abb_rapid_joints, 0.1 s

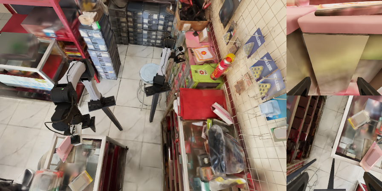R joints -13 76 99 -85 -5 -11, 271 -276 594, 46 -1 -89, -2 -100 0, 92. L joints 148 144 61 48 69 33, -277 590 243, 27 94 -22, 96 -27 2, 77. Camera 466 -26 1313, -39 11 -91, 28 96 0
T_ROB_R: MoveAbsJ [-13.3,76.0,99.4,-85.4,-5.2,-11.0], vmax, fine, tool0;
T_ROB_R: g_MoveTo 92.0;
T_ROB_L: MoveAbsJ [147.7,143.6,60.8,47.6,69.3,33.1], vmax, fine, tool0;
T_ROB_L: g_MoveTo 77.3;

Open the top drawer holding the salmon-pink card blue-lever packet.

T_ROB_L: MoveAbsJ [146.2,143.9,61.1,49.7,67.9,31.1], vmax, fine, tool0;
T_ROB_L: g_MoveTo 76.9;
